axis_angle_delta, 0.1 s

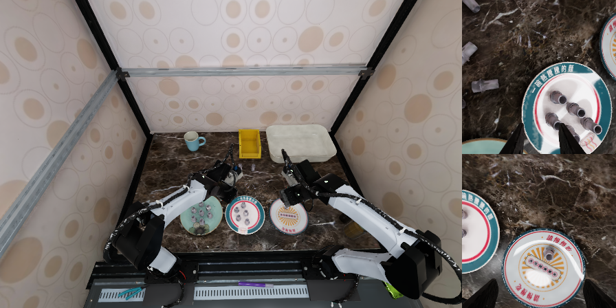R 251 -177 147, 35 14 -92, 36 -93 0, 80. L 281 60 109, 25 -46 -85, -66 -73 20, 33. Camera -107 76 877, 62 -1 -78, -2 -100 0

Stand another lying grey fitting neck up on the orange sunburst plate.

right position: 0.0 0.0 0.0; gripper: 8.0
left position: 1.9 2.2 -1.6; rotation: 0.03 0.48 0.88 31.5; gripper: 3.4
